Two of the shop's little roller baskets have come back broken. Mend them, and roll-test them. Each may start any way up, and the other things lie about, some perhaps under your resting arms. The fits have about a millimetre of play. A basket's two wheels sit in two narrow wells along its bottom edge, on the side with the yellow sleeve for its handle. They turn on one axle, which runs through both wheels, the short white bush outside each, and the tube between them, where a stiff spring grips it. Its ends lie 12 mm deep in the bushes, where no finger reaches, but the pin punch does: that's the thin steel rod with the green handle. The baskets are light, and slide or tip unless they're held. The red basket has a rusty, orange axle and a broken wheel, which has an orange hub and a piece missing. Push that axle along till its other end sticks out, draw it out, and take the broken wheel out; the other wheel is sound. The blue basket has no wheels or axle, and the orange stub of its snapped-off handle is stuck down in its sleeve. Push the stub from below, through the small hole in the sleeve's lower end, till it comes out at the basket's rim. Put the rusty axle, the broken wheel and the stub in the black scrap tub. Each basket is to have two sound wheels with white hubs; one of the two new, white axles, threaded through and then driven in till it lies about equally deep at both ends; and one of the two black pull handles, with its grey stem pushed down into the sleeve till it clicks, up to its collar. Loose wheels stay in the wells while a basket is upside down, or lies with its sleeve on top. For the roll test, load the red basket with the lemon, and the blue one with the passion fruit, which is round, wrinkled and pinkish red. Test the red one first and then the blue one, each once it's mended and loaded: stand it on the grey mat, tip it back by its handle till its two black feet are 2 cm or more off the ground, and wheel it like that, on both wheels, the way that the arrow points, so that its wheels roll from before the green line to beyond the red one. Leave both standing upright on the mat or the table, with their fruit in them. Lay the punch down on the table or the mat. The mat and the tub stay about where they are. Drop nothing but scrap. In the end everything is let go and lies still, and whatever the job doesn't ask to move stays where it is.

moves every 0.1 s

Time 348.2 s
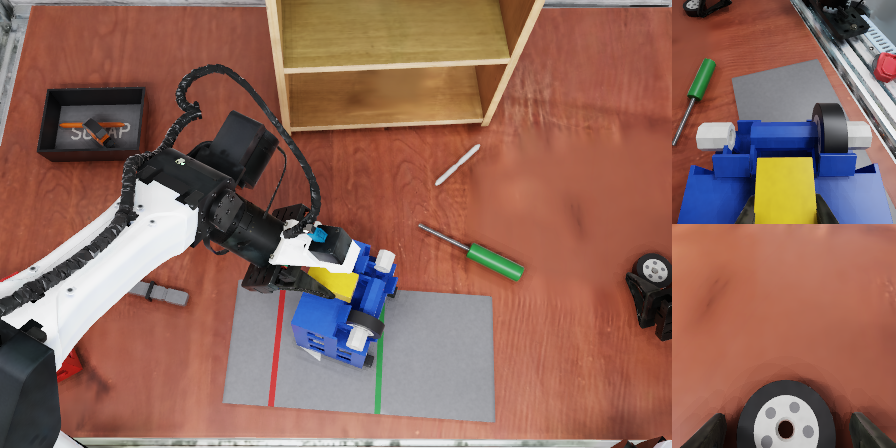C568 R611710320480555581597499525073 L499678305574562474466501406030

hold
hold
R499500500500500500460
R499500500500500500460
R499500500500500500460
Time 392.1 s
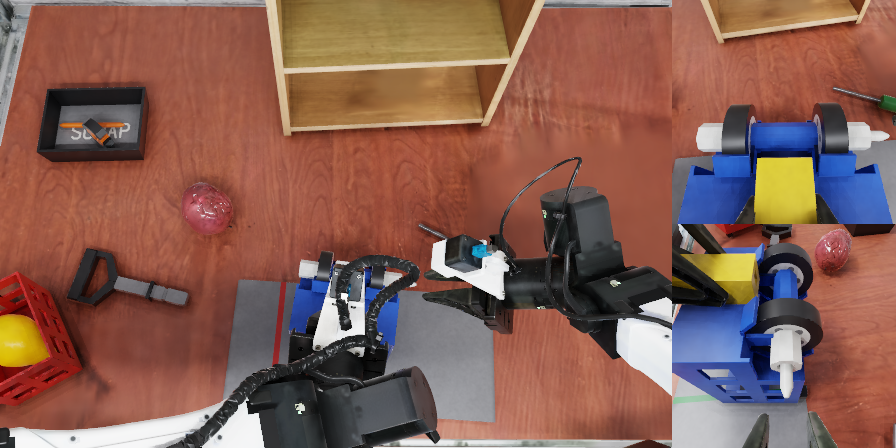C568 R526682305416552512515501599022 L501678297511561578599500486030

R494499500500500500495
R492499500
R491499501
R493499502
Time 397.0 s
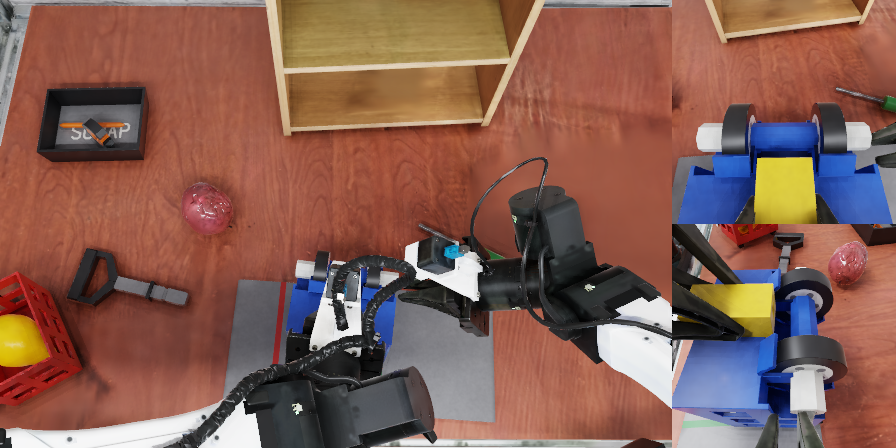C568 R519681303414551508512504599014 L500678297510561578599500487030

R519495506502503498507 L503501499
R517492504502503498500 L503501499
R512490500 L503501499
R509490499 L502501499
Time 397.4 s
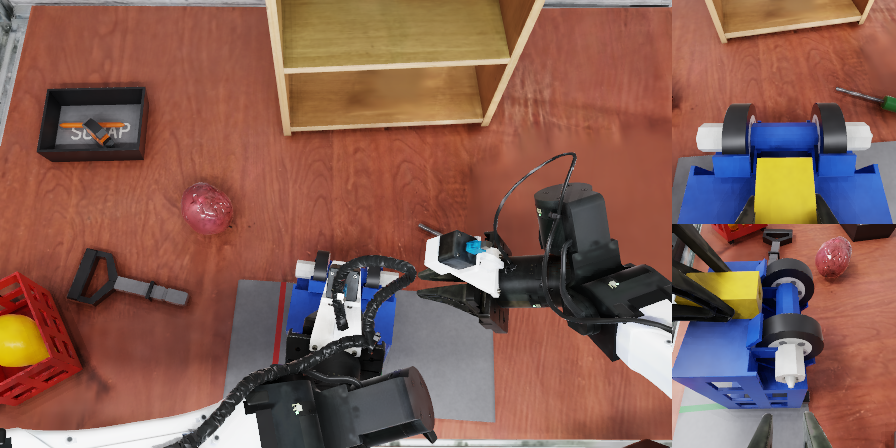C568 R524679305416552512516502599019 L500678297510561578599500487030

R508492498 L503501499
R507493498 L503501499
R507493498 L502501499
R507492499 L502501499
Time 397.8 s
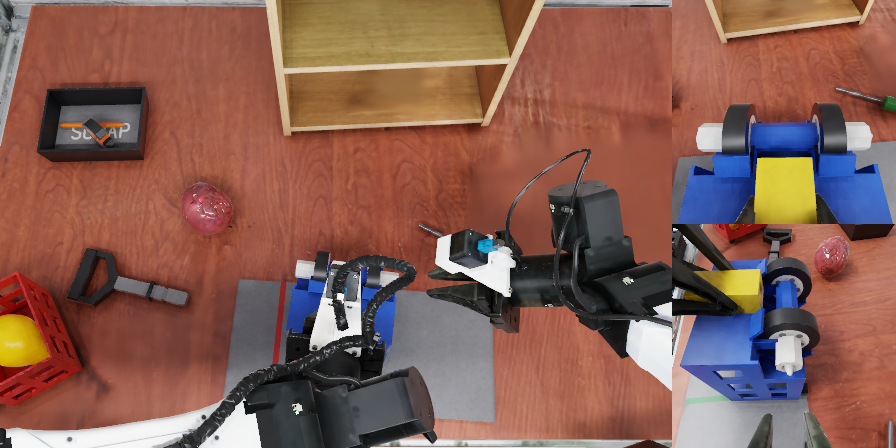C568 R527678304416553512516502599019 L500678297510561578599500487030

R504493499 L503501499
R502494499 L503501499
R500496499 L503501499
R500497500 L503501499
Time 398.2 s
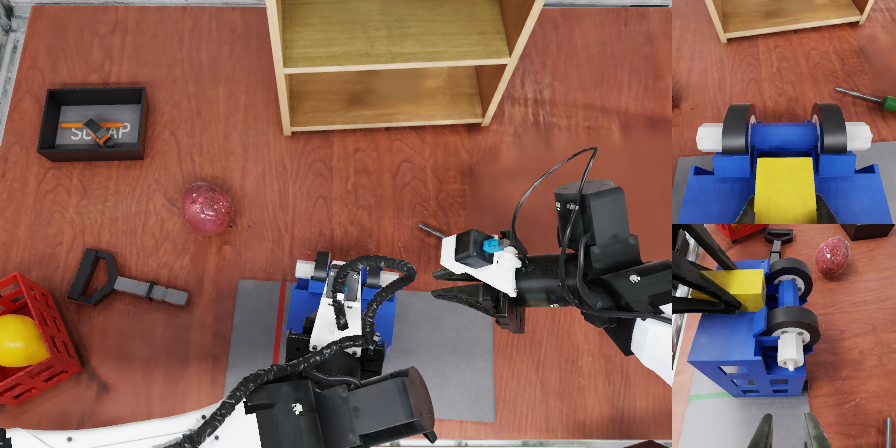C568 R528677304416553512515503599019 L500678297510561578599500487030

R500497501 L503501499
R500496501 L503501499
R500497501 L503501499
R500498501 L503501499
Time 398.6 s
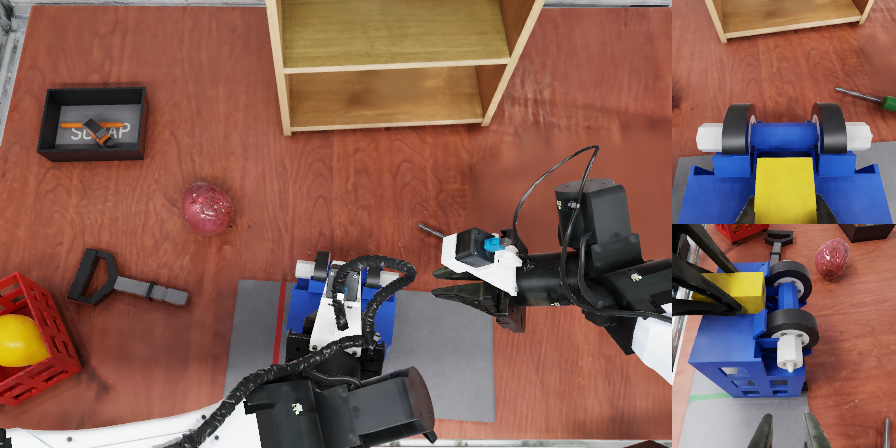C568 R528676304416552512515502599019 L500678297510561578599500487030

L503501499
L502501499
L503501499
L503501499
L503501499
L503501499
R511501506500503498500 L503501499
R522502511500507496500 L503501499
R531510516499511495500 L502501499
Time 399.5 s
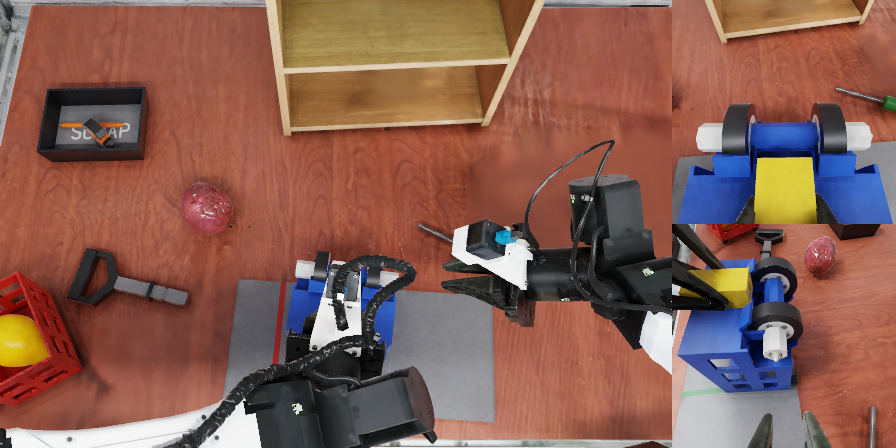C568 R532676307417553516520502598019 L500678297510561578599500487030

R533519515499511494500 L503501499
R534526515498512493500 L502501499
R524526509497508494500 L503501499
R523535507495508493526 L503501499
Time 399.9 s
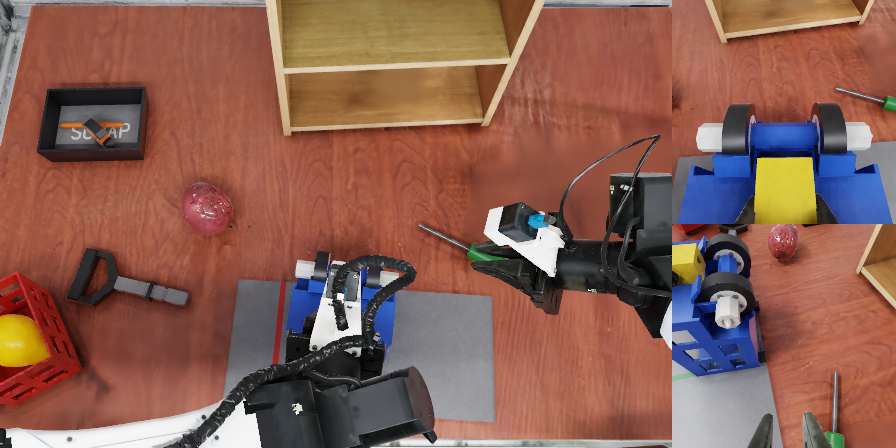C568 R541678313421555526531500595025 L500678297510561578599500487030

R525542507495508493526 L503501499
R530548510496510492514 L503501499
R523539507497508493500 L503501499
R520538506498507493500 L503501499
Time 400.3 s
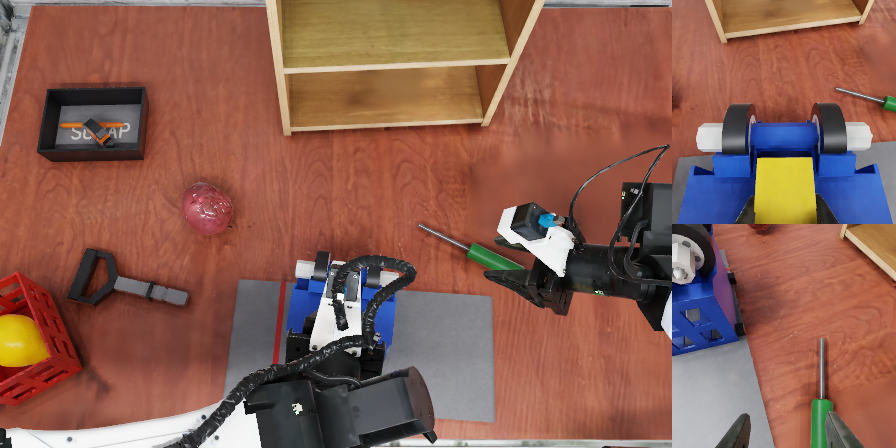C568 R548686316425558531539501592045 L500678297510561578599500487030

R519537506499506494500 L503501499
R520541506498507494500 L502501499
R518540504497506494500 L502501499
R514532503498505494500 L503501499
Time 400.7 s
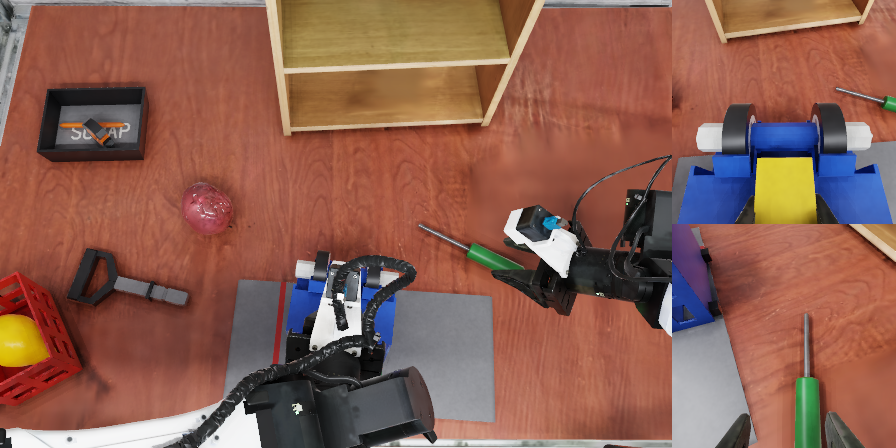C568 R553694319428560535544501590045 L500678297510561578599500487030

R512528502498504495500 L503501499
R510526500498504495500 L503501499
R509526498497503496500 L502501499
R508525496497503496500 L502501499
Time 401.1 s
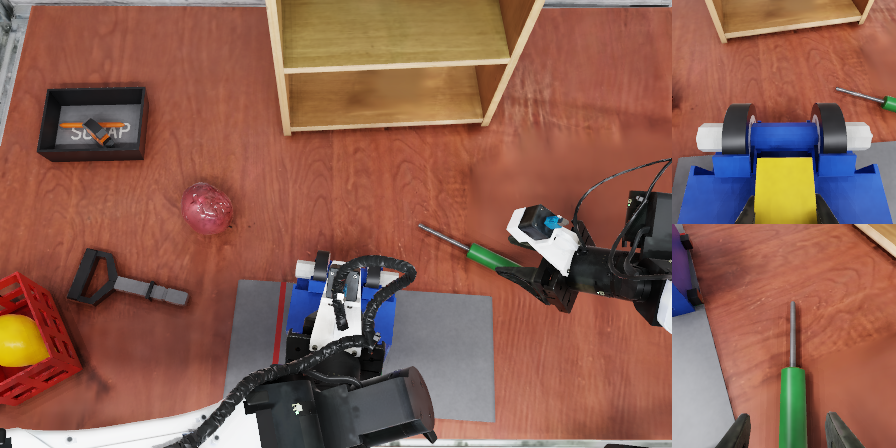C568 R555698321430561538547499589045 L500678297510561578599500487030

R508525496497503496500 L503501499
R507525495496503496500 L503501499
R507524495496503496500 L503501499
R506522494496503497500 L503501499
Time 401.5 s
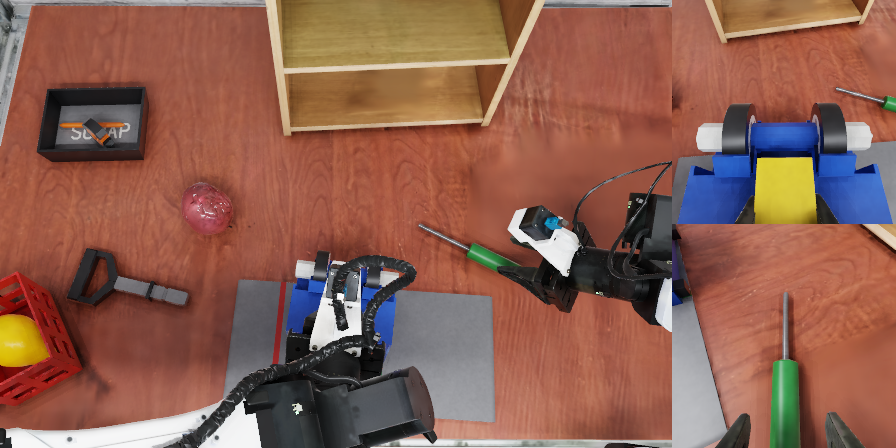C568 R557700322431562539548498588045 L500678297510561578599500487030

R505520493496502497500 L503501499
R504518492496502497500 L503501499
R503517492496502497500 L502501499
R503517492496502497500 L503501499
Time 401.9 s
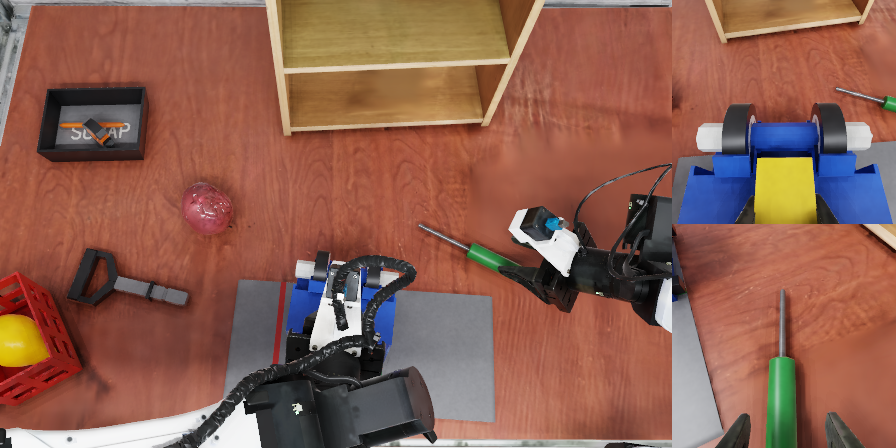C568 R557701322432562540548497588045 L500678297510561578599500487030

R502517492495502497500 L503501499
R502514493495501498500 L503501499
R501508496497501499500 L502501499
R500503498 L502501499
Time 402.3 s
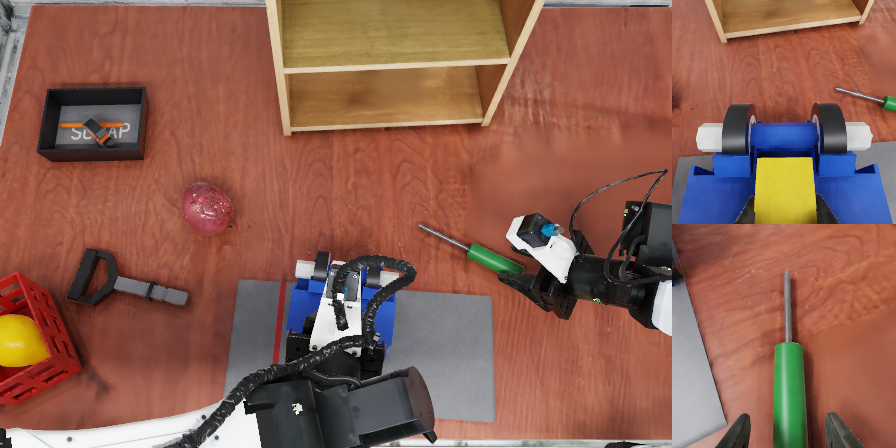C568 R558705320434565538549499587045 L500678297510561578599500487030

L503501499
L503501499
L503501499
L502501499
L503501499
R498502501 L503501499
R496504503 L503501499
R494507504 L503501499
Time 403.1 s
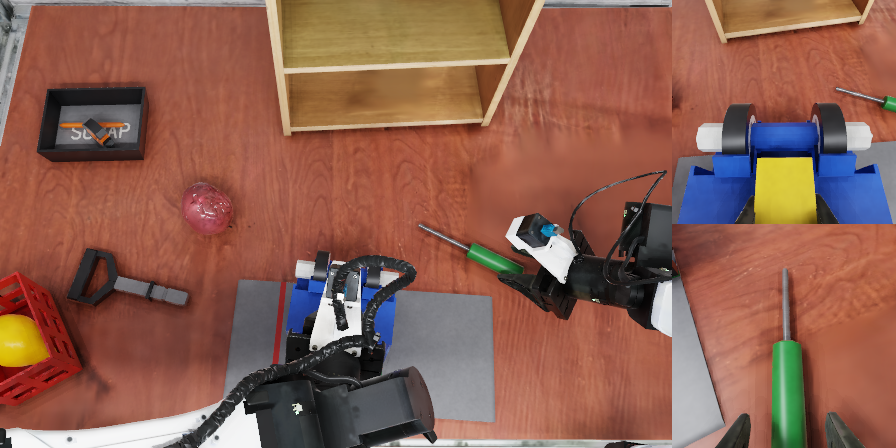C568 R558705321434565539550499587045 L500678297510561578599500487030

R492509504 L503501499
R491509505 L503501499
R491508506 L503501499
R492507506 L502501499
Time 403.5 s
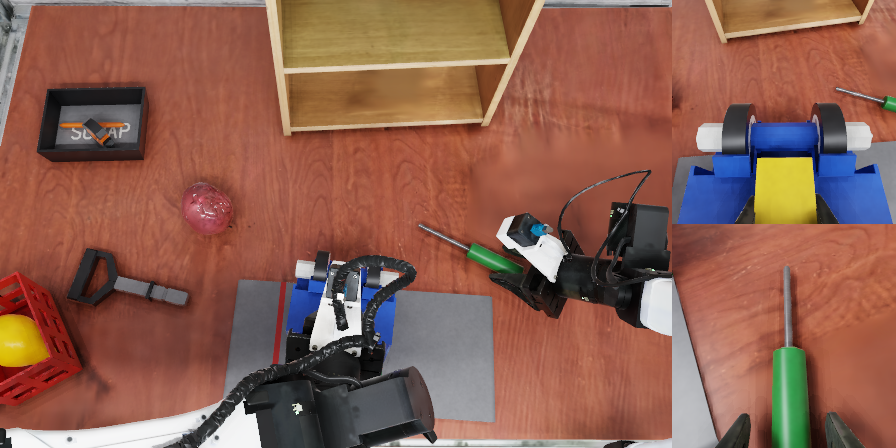C568 R555708322434565538550500587045 L500678297510561578599500487030

R493507506 L503501499
R494505505 L503501499
R494505505 L503501499
R493506505 L503501499
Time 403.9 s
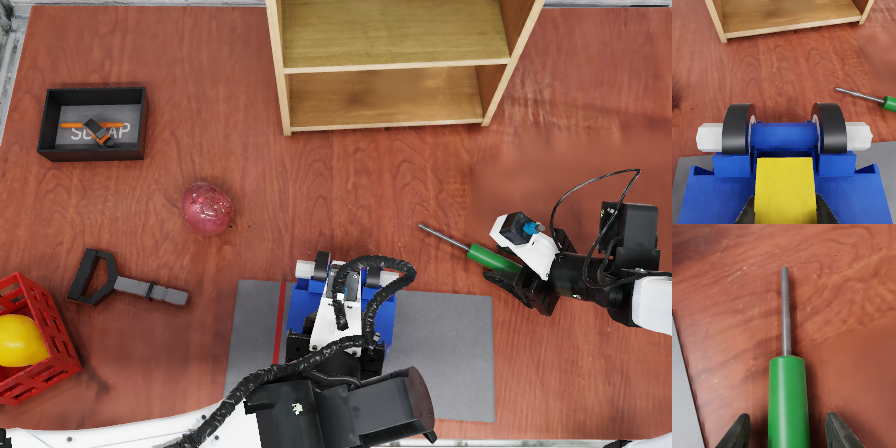C568 R554710323434565538550500587045 L500678297510561578599500487030

R494506504 L502501499
R495504503 L503501499
R497502502 L503501499
R497501501 L503501499
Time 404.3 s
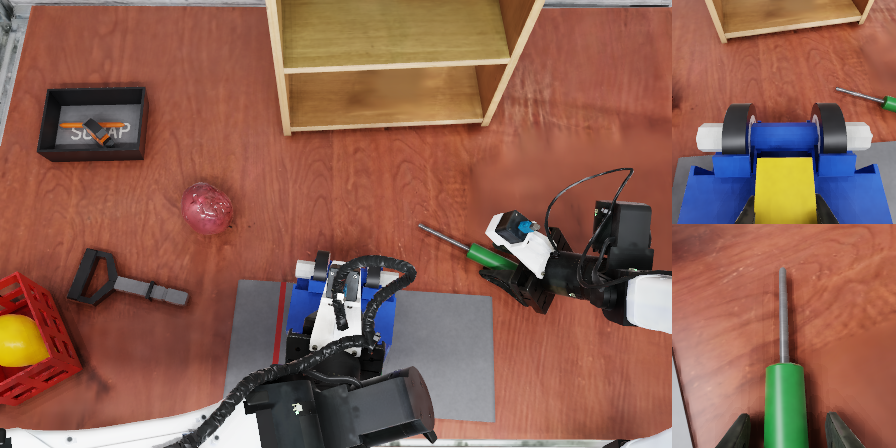C568 R553711324434564539550500586045 L500678297510561578599500487030

R498502500 L503501499
R498502500 L503501499
R498501500 L503501499
R498501500 L502501499
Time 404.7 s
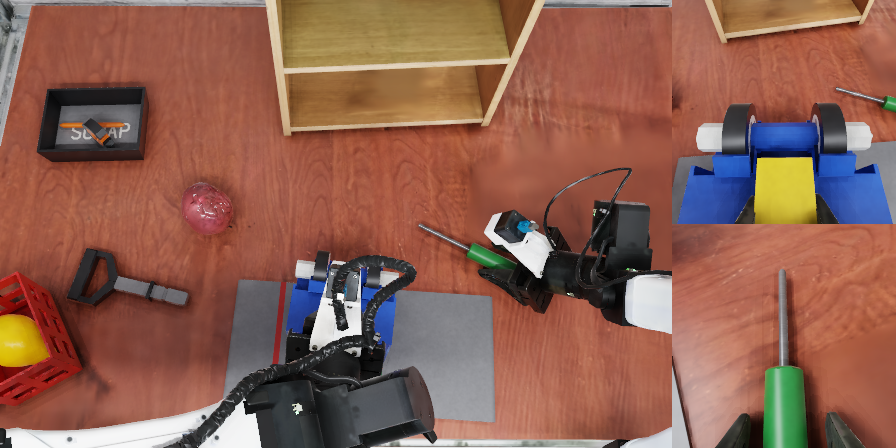C568 R553711324434564539550499587045 L500678297510561578599500487030

R499501499 L502501499
L503501499
L503501499
L502501499
L503501499
L503501499
R500501499499499500460 L502501499
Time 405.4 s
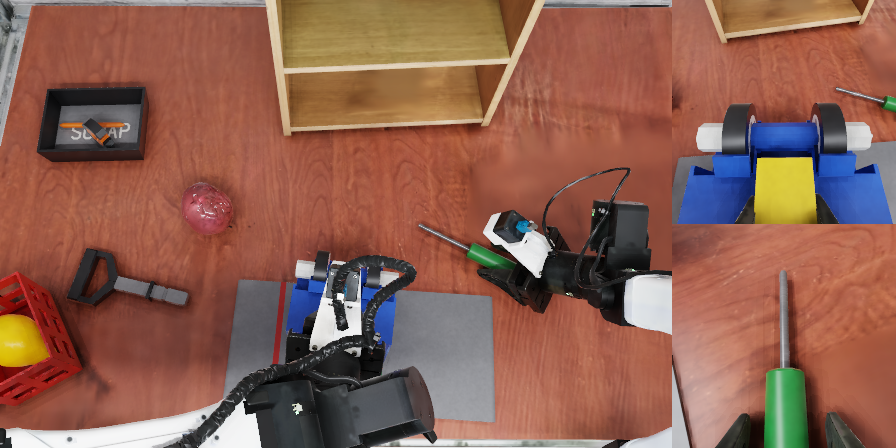C568 R552711324434564539550499587035 L500678297510561578599500487030

R500501499500499500460 L502501499
R501501500500499499475 L503501499
R501501500500500499479 L503501499
R501501500500500499479 L503501499
R501501500500500499479 L503501499
L503501499
L503501499
L503501499
L503501499
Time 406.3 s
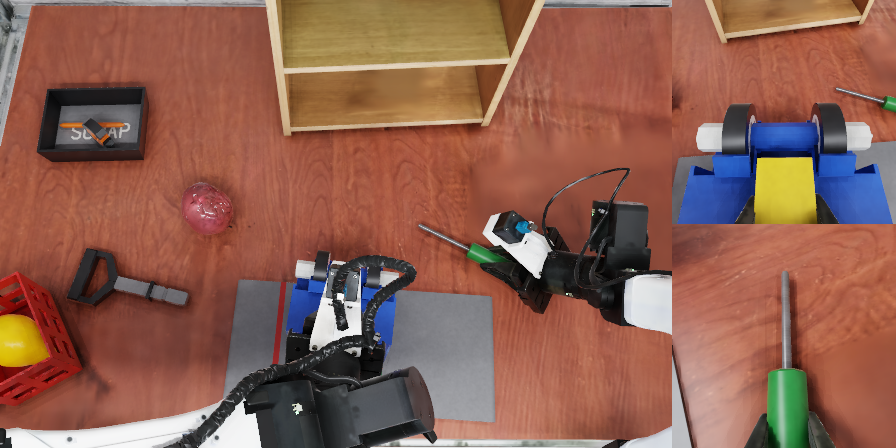C568 R552711324433564538549499587022 L500678297510561578599500487030

R501489500 L502501499
R501477499 L503501499
R503467489500495500490 L503501499
R504457482502490501490 L503501499
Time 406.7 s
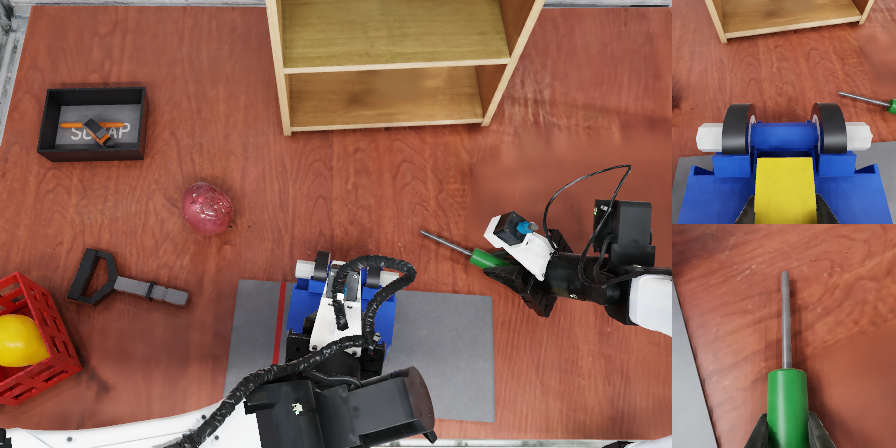C568 R553708321435568534548501588022 L500678297510561578599500487030

R504454481504487502490 L502501499
R503454474504485504490 L503501499
R501455467502482506490 L503501499
R499456465502481507490 L503501499
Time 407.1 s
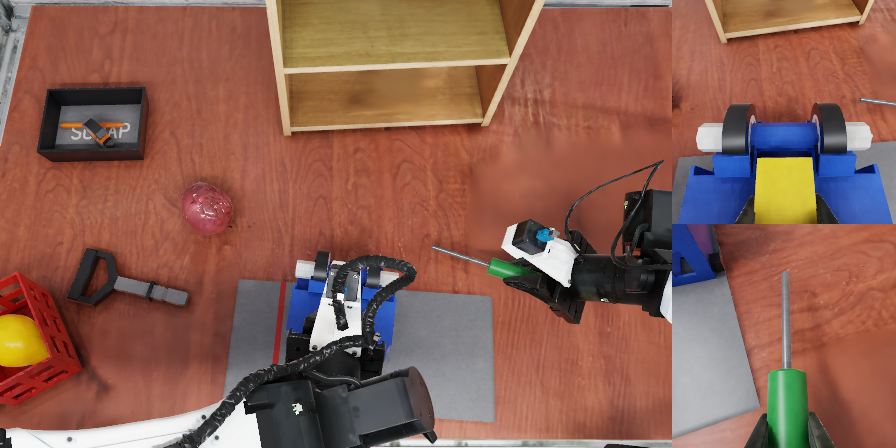C568 R557699314433570526536500593022 L500678297510561578599500487030

R498456465502482508490 L503501499
R495458466503483508490 L503501499
R494461469503485508490 L502501499
R494464475503487508490 L503501499
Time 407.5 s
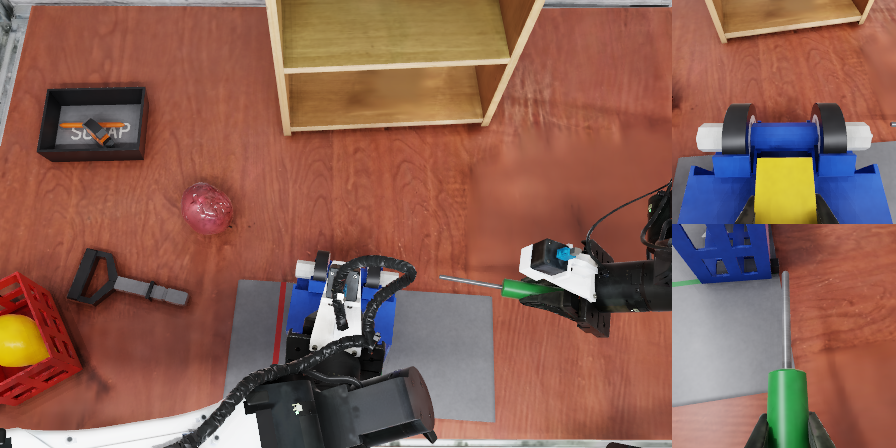C568 R558691305430570514521501598022 L500678297510561578599500487030

R494469482503491508490 L503501499
R489474490503495508490 L502501499
R485478495504498508490 L501501499
R483479500504500507490
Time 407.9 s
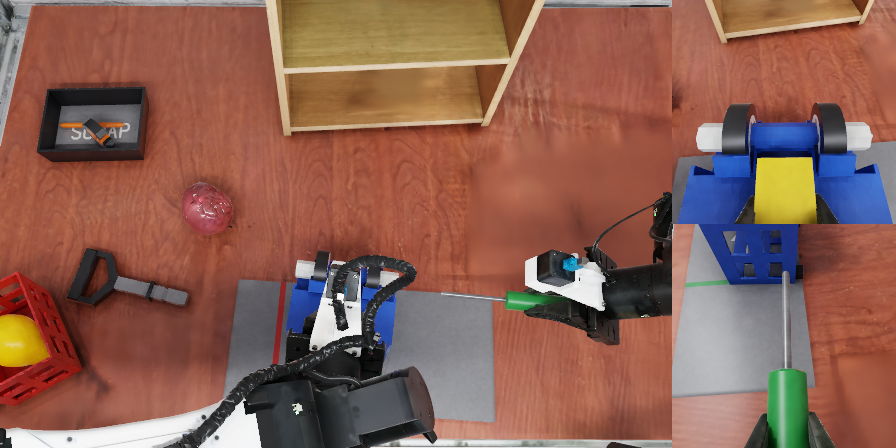C568 R558688301429569509514502599022 L500678297510561578599500487030

R482480502504500507490 L500501499
R483482503503501508490
R484484505503502508490 L499501500500500501490
R484484505504502508490
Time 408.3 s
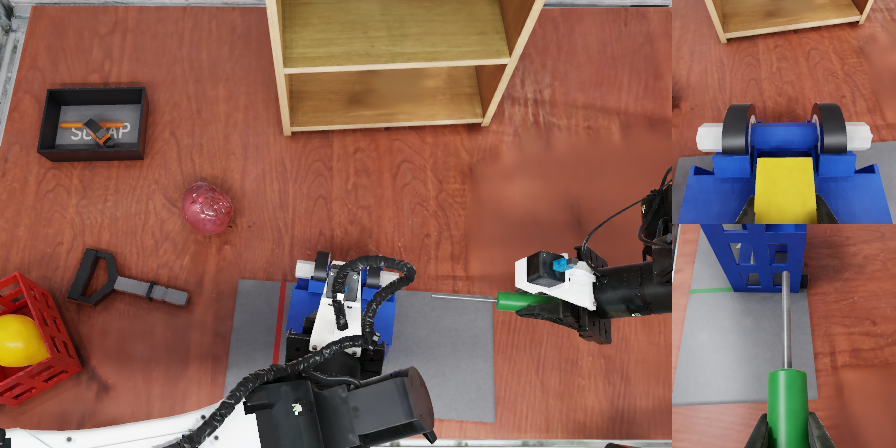C568 R555687301428569507512502599022 L500678297510561578599500487030

R486484505504502508490
R488484503504503508490
R490486502503503508490
R491486501503502508490
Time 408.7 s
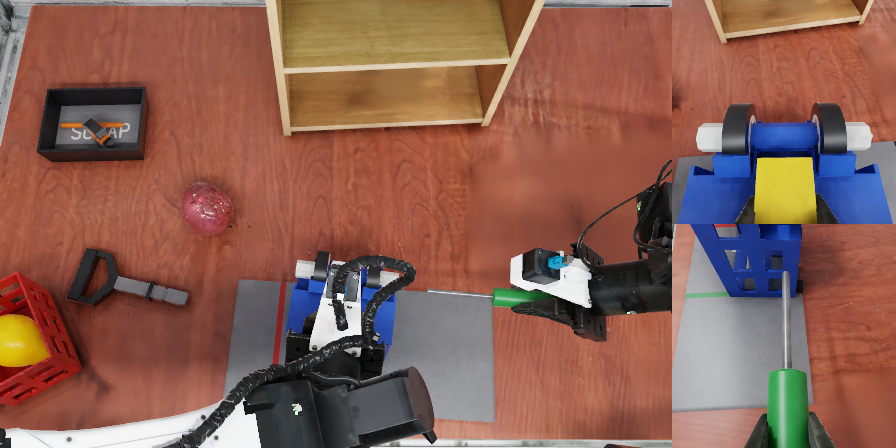C568 R554687302429569509513500599022 L500678297510561578599500487030

R491487501502501508490
R491487500502501508490
R492488500502501507490
R494491500502501505490
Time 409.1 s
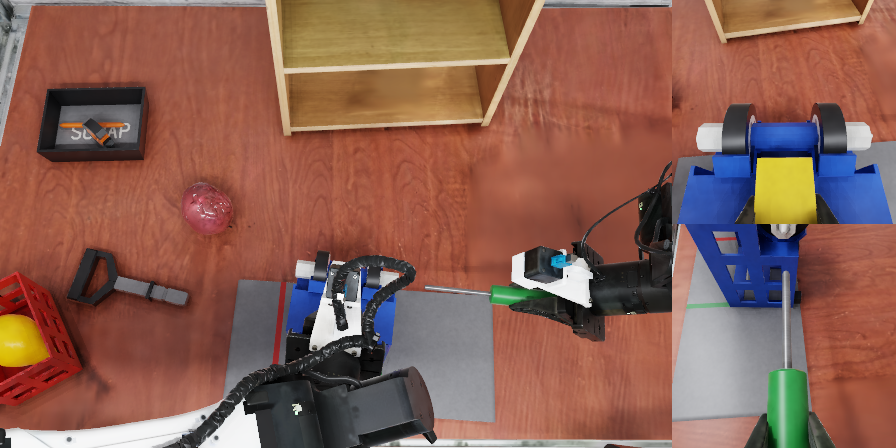C568 R552684302426566511514499599022 L500678297510561578599500487030

R496494500501500503490
R498498500
hold
hold
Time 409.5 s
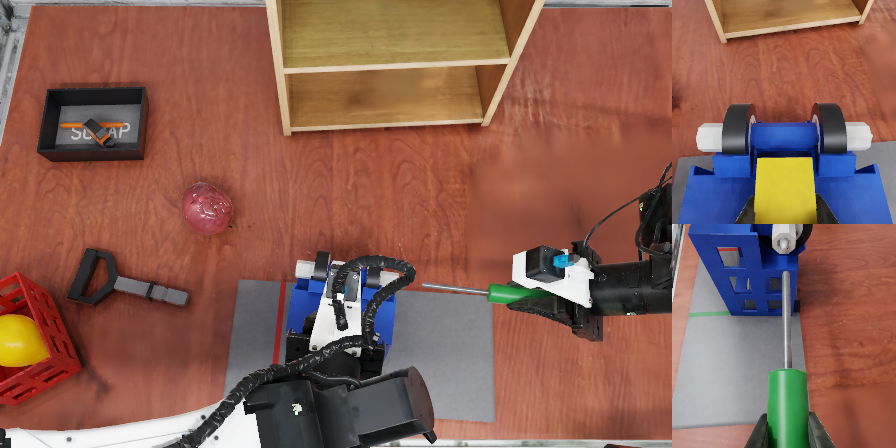C568 R551683302424564512514499599022 L500678297510561578599500487030

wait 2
R497500501499501500490
R493498502499502501490
R494498502
R494498502
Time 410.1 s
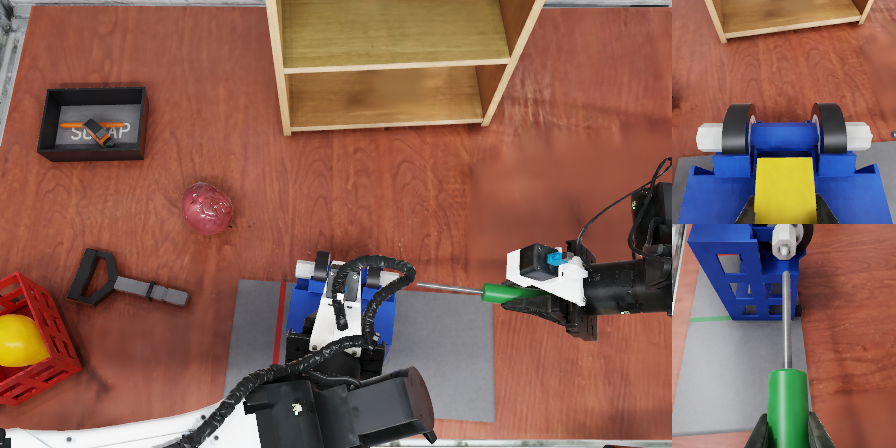C568 R549683302424564511515500599022 L500678297510561578599500487030

R494498502
R494498502
R494499501
R493499501501500500490
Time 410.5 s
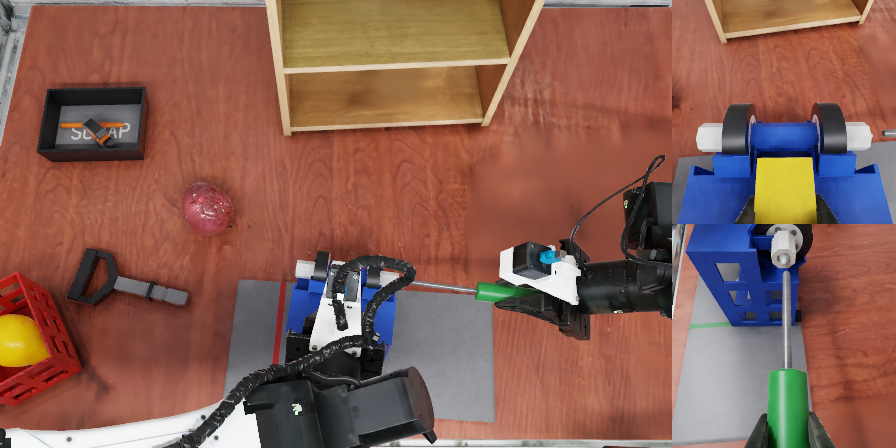C568 R547683302423563511515501599022 L500678297510561578599500487030

R494499500
R497499501
R500499502
hold
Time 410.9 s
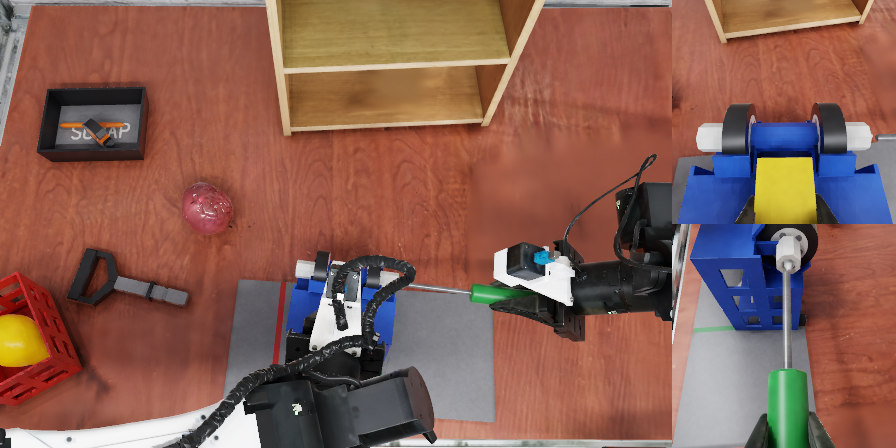C568 R546682302423563510514502599022 L500678297510561578599500487030

hold
hold
hold
hold
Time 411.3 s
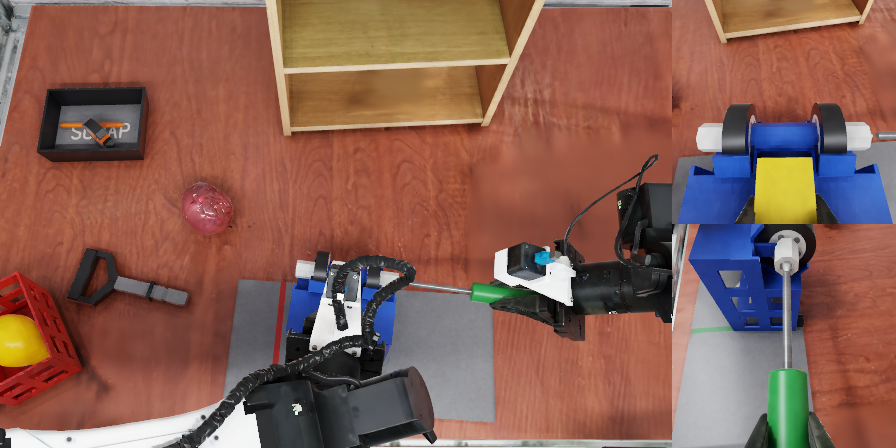C568 R546682302423563511515501599022 L500678297510561578599500487030

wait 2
R500502501
R499503501
R499502501
R498502501
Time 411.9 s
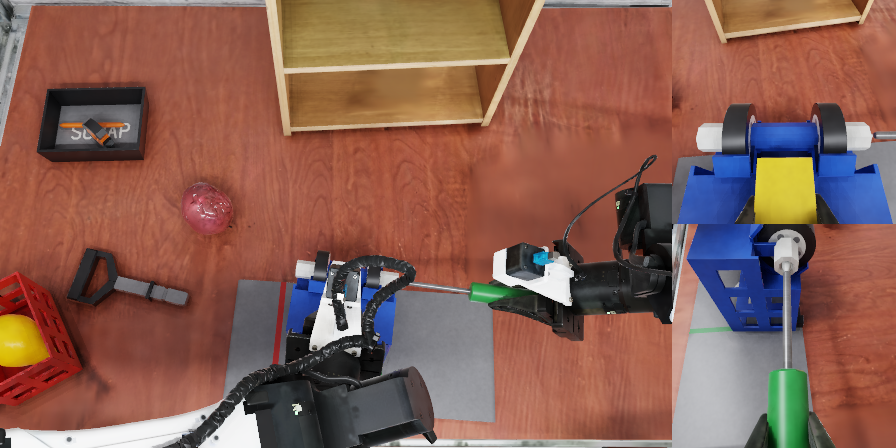C568 R546682302423563511515501599022 L500678297510561578599500487030

R498501501
R498501501
R498501501
R497501502
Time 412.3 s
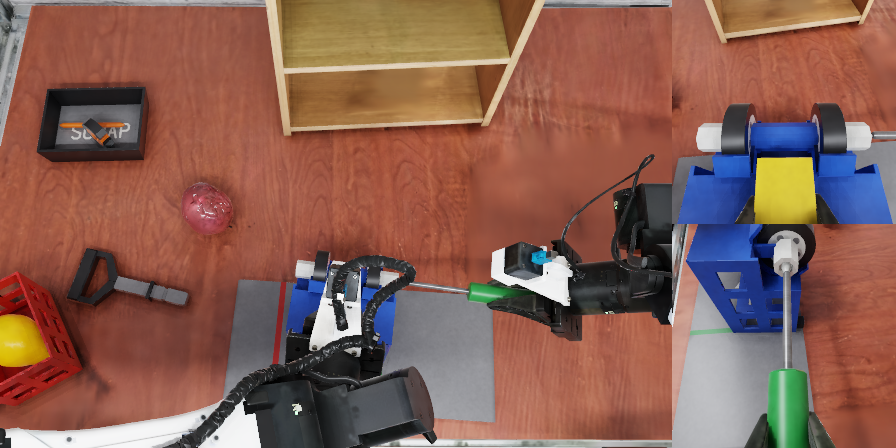C568 R545683302423563511515501599022 L500678297510561578599500487030

R496501502
R496501502
R496500502
R496500502
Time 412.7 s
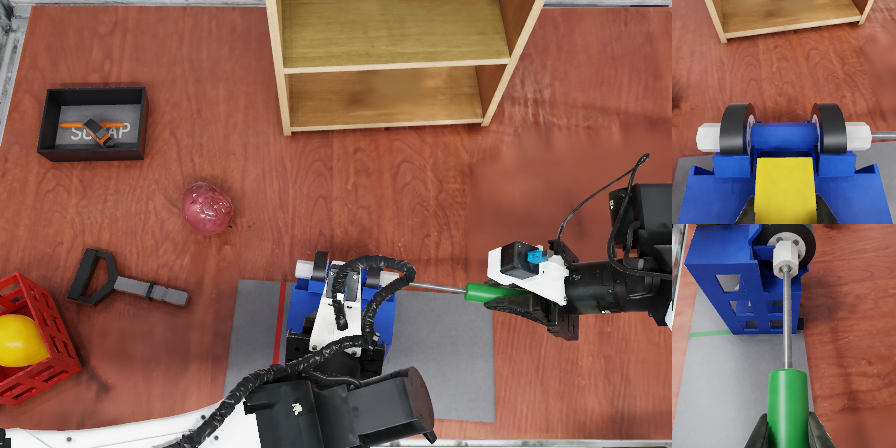C568 R544683302423563511515502599022 L500678297510561578599500487030

R496500502
R496500503
R496500503502501499490
R495500504
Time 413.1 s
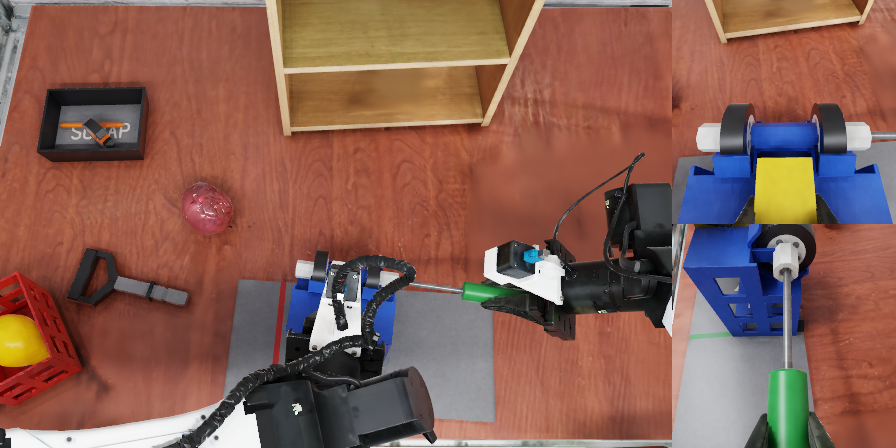C568 R543683302424563511516502599022 L500678297510561578599500487030

R493500503502500500490
R492500503
R493500502
R495500502
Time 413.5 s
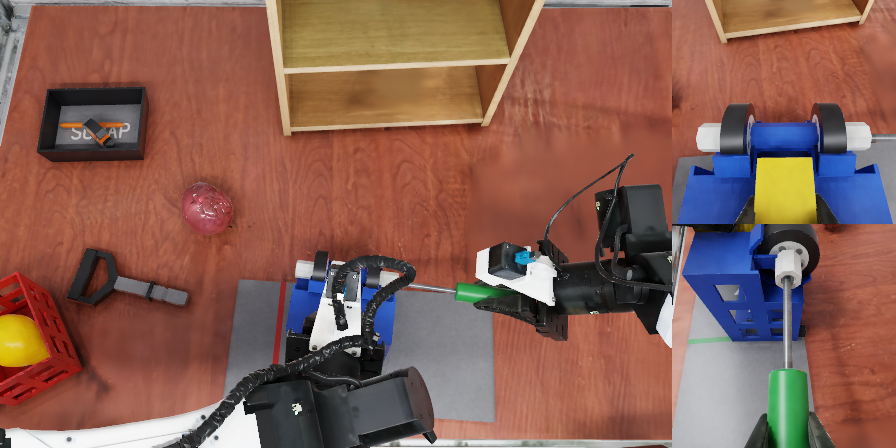C568 R541683302423563511515501599022 L500678297510561578599500487030

R498500502
R499500502
R500500502
R500499503
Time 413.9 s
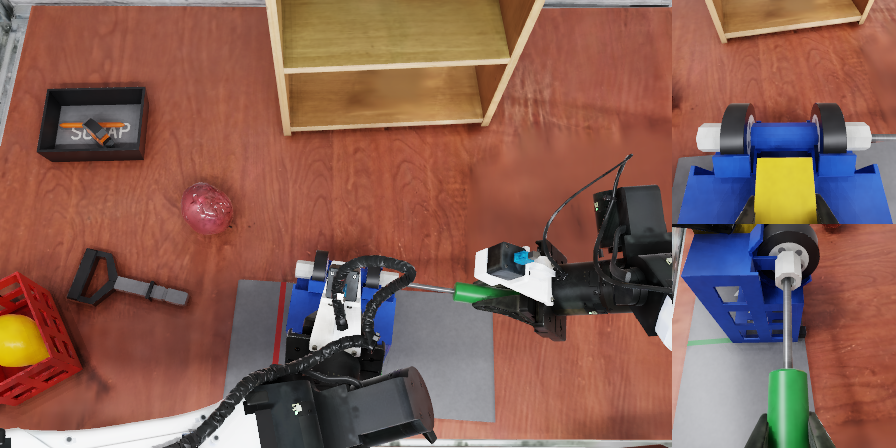C568 R541683302423563511515501599022 L500678297510561578599500487030

R500499503
R500499502
R500499502
R500500502
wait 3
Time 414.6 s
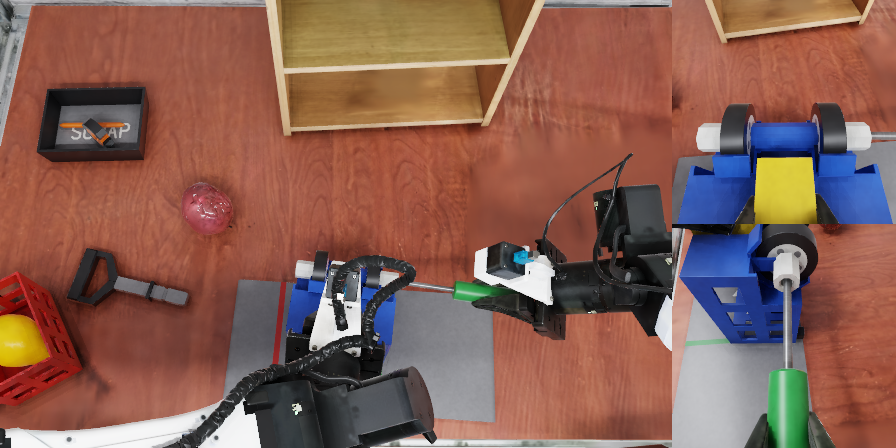C568 R541683303423563512515500599022 L500678297510561578599500487030

hold
R515499498499499499490 L499486500
R530499496 L498472500
R532498495 L499468500
R521498494 L500465500501507500490
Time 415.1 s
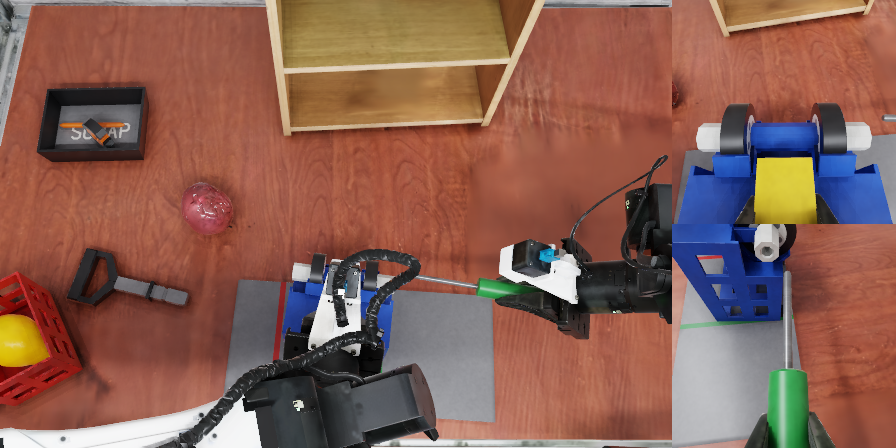C568 R549683304425564514518499598021 L499677296508565575599503486030

R506498492499496501490 L501462503504513498490
R500497493498496502490 L502463505505520496490
R500497497499498502490 L504465507507524494490
R500497498 L510465509509527493490
